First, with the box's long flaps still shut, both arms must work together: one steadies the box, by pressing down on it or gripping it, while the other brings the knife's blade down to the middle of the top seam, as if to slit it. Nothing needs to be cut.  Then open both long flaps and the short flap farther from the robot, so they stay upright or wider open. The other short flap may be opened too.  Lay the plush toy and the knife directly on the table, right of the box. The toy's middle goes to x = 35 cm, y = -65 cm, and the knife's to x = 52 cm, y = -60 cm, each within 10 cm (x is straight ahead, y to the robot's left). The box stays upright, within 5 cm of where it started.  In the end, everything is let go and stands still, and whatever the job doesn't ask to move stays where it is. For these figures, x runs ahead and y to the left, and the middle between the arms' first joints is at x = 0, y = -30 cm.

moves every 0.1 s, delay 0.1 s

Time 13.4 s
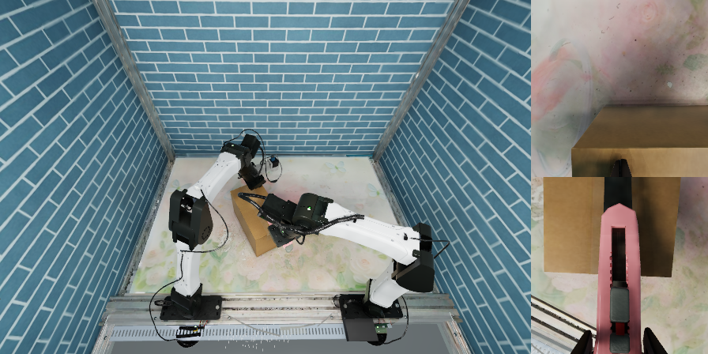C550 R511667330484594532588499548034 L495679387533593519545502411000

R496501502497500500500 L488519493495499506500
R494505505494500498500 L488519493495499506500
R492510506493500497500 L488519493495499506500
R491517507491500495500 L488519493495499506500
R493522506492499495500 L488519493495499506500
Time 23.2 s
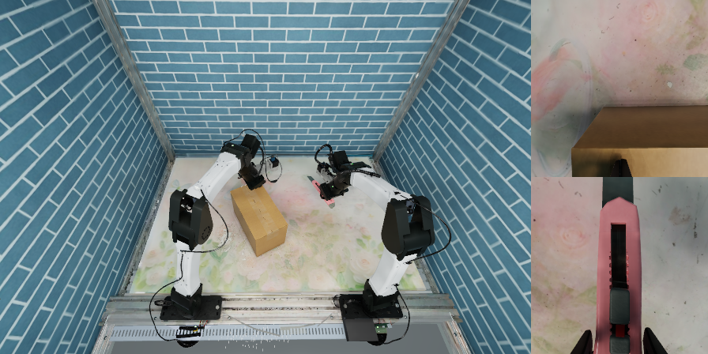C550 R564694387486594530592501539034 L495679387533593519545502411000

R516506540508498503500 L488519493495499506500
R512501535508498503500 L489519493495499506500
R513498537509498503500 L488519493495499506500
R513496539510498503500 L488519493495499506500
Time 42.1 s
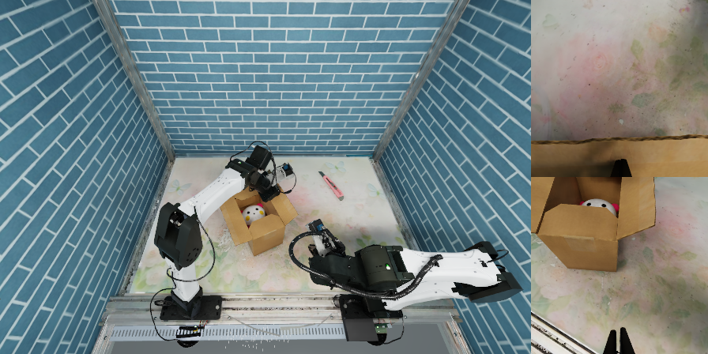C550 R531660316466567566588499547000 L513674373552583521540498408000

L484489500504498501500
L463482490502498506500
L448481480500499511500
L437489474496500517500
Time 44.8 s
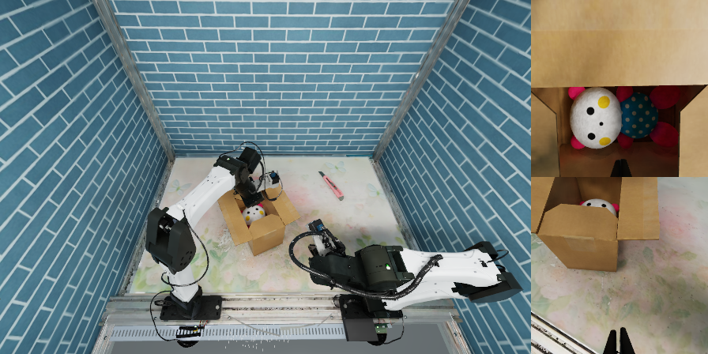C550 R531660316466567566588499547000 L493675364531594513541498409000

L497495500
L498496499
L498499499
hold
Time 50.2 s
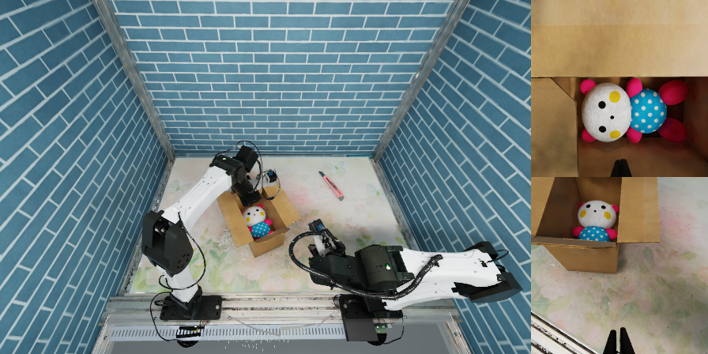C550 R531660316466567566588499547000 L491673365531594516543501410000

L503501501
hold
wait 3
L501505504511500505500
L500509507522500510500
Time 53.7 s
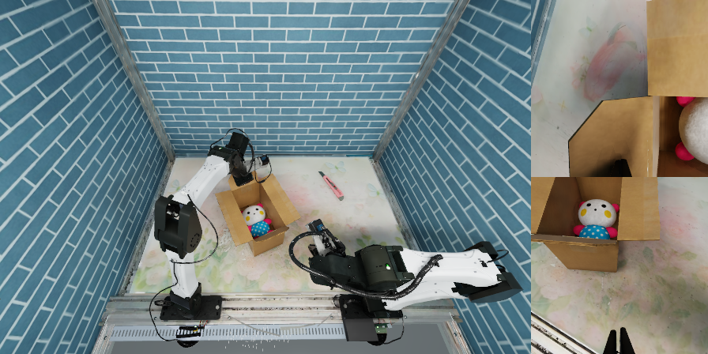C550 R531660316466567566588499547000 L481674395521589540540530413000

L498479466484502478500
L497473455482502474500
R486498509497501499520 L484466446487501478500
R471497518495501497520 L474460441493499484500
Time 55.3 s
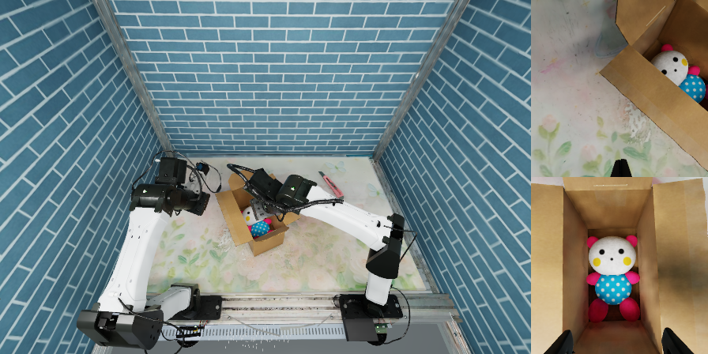C550 R497660354479585549593502537062 L448654352519585550593501464000

R502510492495495495500 L490509497497493502500
R500505491496496497500 L490509497497494502500
R499503493498496498500 L491509497497495502500
R498503494498497499500 L492508497498496502500
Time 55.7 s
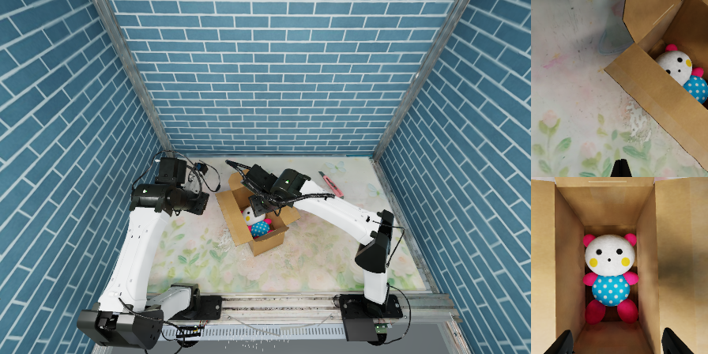C550 R497662356482587545593500538062 L447654352517585550594501467000

R497503495498497499500 L492508497498496502500
R497503495498497499500 L492508497498496502500
R497503495499497499500 L492508497498496502500
R497503495499497499500 L492508497498496502500
R497503495499497499500 L493506498498496501500
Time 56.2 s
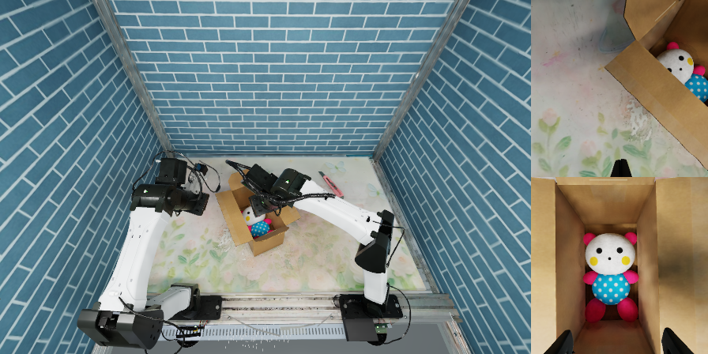C550 R497662355482588544593500538062 L447655352516586549595501467000

R497503495499497499500 L495501499
R497503495499497499500 L497499499
R497503495499497499500
R498503496
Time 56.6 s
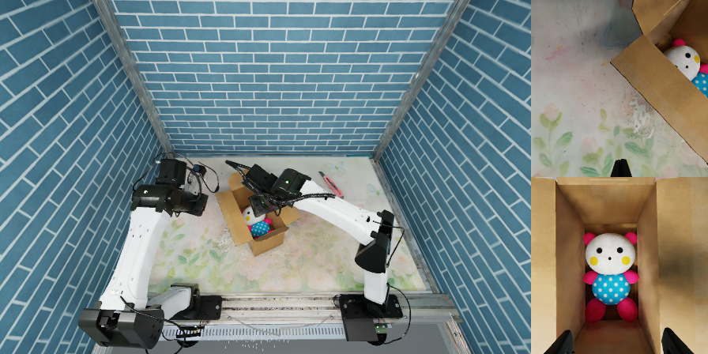C550 R497662355481588544592500539062 L445657352514586548595501470000

R498503497
R499503498
R500503499
R500503499
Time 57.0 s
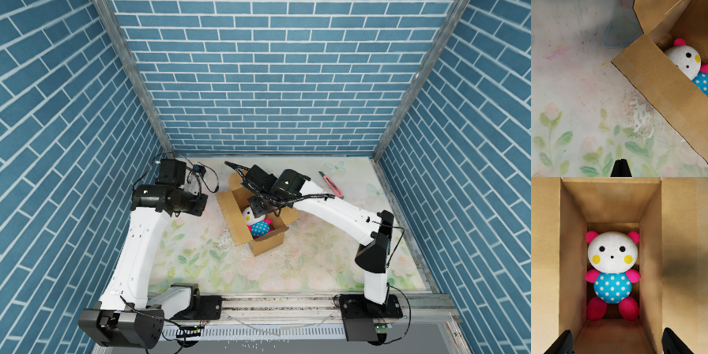C550 R496662354481588544592500540062 L445657351514587548595501470000

R500503499
R500503499
R500503499
R500503499
R500502499
R500502499
R500502500
R500502500
R501502500
R499520501494500497500
R497538501489499494500
R496554502485498492500
R496563502483498490500
R499561502484498491500
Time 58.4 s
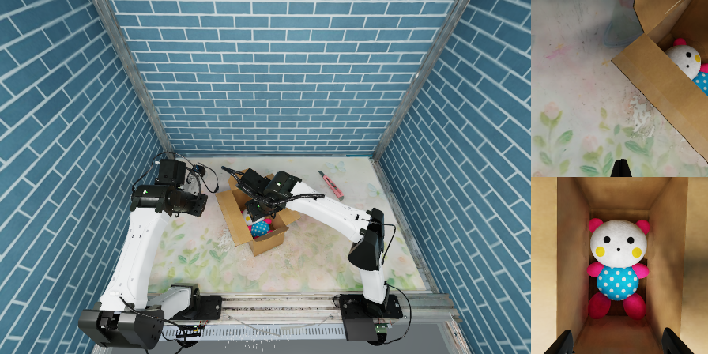C550 R494672354484592535591500542062 L445657351514587548595501470000

R501556500486499493500
R502551498489499495500
R502549498492500497500
R501549499494500498500
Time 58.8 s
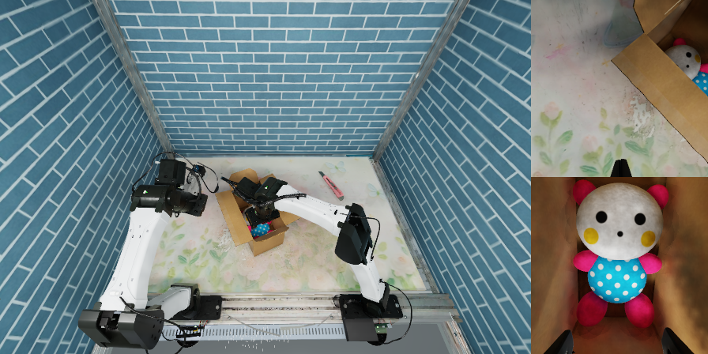C550 R494689353491597521590498544062 L445657351514587548595501470000

R500549501495500499500
R498536503496501500506
R498523505498501501506
R498512505499501501509
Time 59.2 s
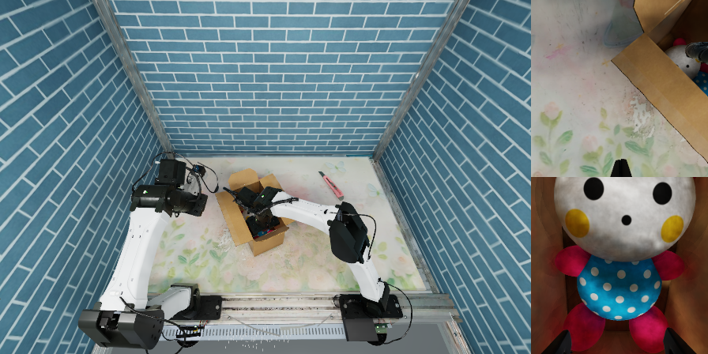C550 R495702351493598516590499544066 L445657351514587548595501470000

R501510504500501500506
R502512502499501500508
R502515502499501499505
R502520502
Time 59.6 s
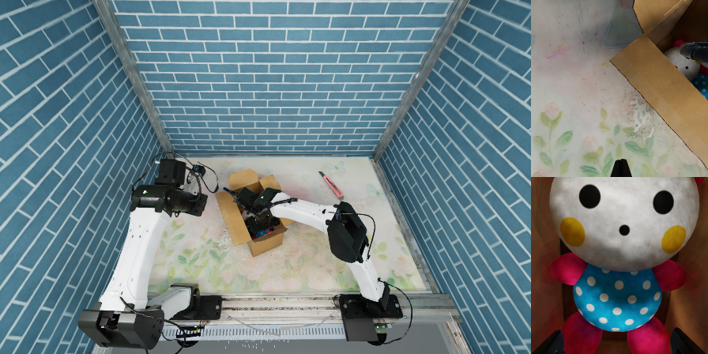C550 R494704352492598517590500544075 L445656351514586548595501470000

R503527501
R503534501
R504536501
R503535502
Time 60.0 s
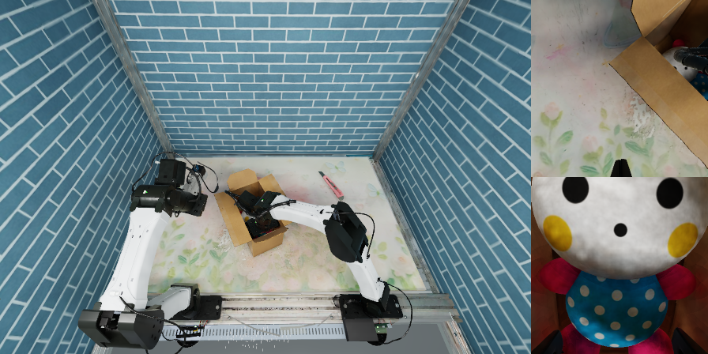C550 R494709352492598517590500543077 L445656351514586548595501470000

R502533502
R502524503
R502520503
R503517502
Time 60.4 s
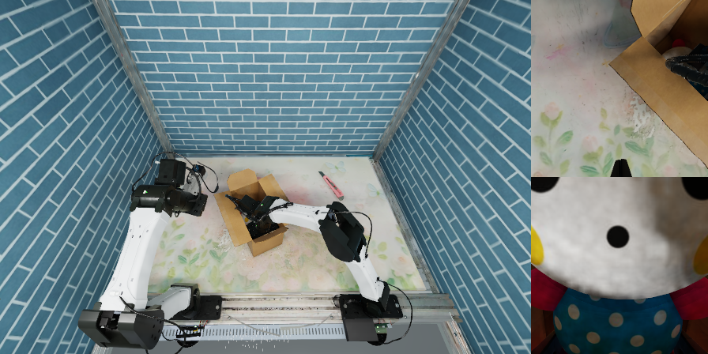C550 R494714352492598517590500543077 L445656351514586548595501470000

R503515502
R504514501
R504513501
R504512501
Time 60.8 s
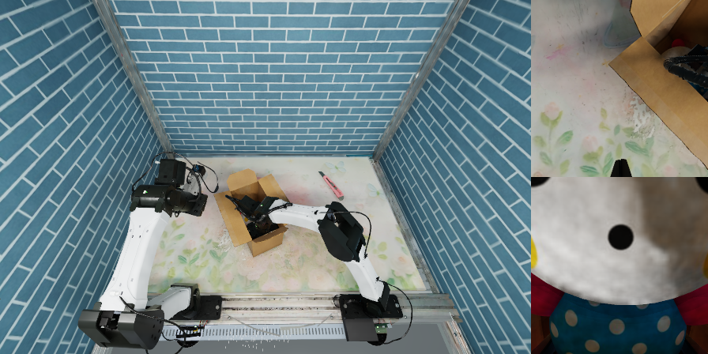C550 R494715352491598517590500543077 L445656351514586548595501470000

R504512501
R504512501
R504512501
R505512502
R505512502
R505512501
R504512501
R504512501
R504512501
R504512501
R504512501
R504511501
R504509500
R504508500
R504507500
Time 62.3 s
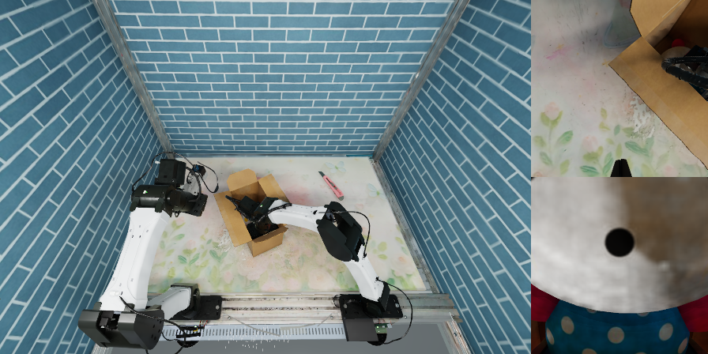C550 R494717352492598517590500543077 L445656351514586548595501470000

R504507500
R504507500
R504507500
R504507500499500499495
R504506500499500499495
R504505500499500499489
R504505500499500499489
R504504499499500499489
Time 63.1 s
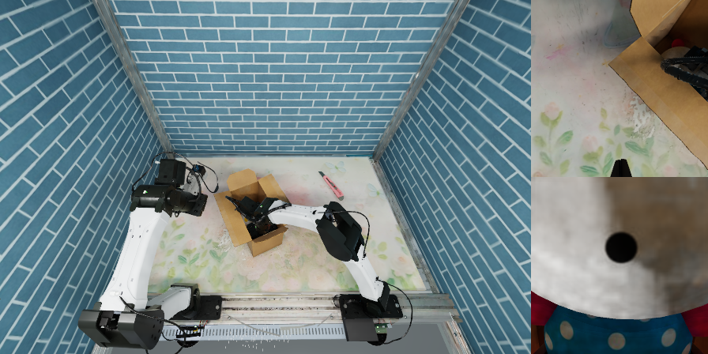C550 R494717352491598517590500544072 L445656351514586548595501470000

R504505499499500498495
R505504499499500498495
R505504499499500498495
R504505499499500498505
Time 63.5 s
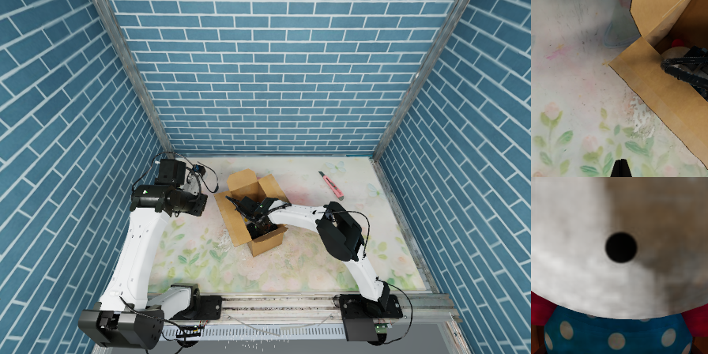C550 R494717352491598517590500544072 L445656351514586548595501470000

R505504499
R504504499
R504504499
R505504499
R505505499
R505505499
R504484500501501499500
R503463502503501500500
R503443502504501501500
R502424504506501503500
R500409506509501505500
R500422506509501505500
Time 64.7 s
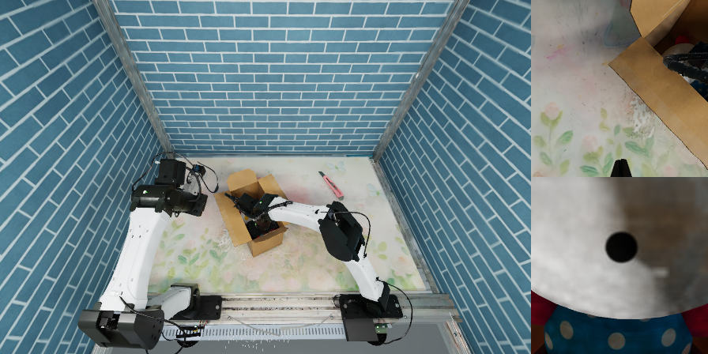C550 R494710353493598516590499544072 L445656351514586548595501470000

R502422504509501505500
R507424500509501504500
R508417497511501505500
R507428496510501505500
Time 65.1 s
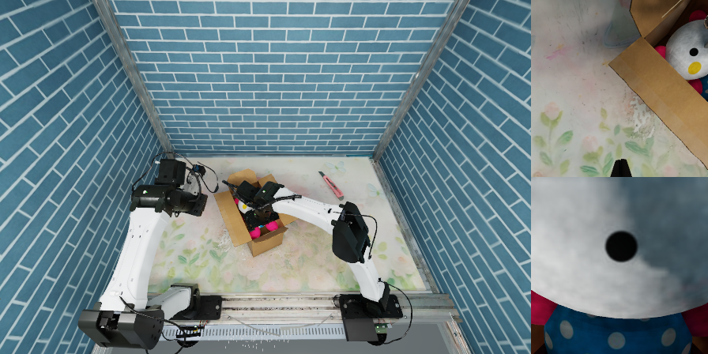C550 R493693355490597522590499544072 L445656351514586548595501470000

R507423494511501506500
R509420494512501507500
R522427498511502506500
R535434501510502506500
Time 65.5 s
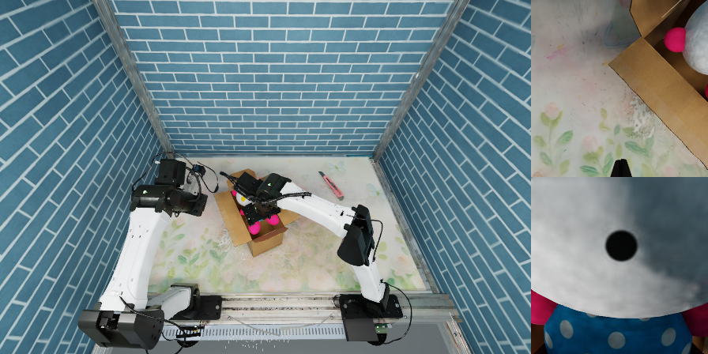C550 R493678354487595528589499545072 L445656351514586548595501470000

R535447502508502505500
R541462505506502503500
R544475509504502501500
R549482510503501501500
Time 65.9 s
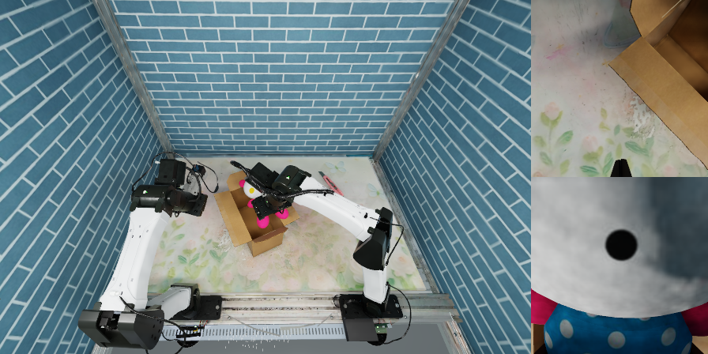C550 R503667354485593532590500544072 L445656351514586548595501470000

R533478507504500504500
R530475506505499506500
R530474507505498507500
R538478506504498506500
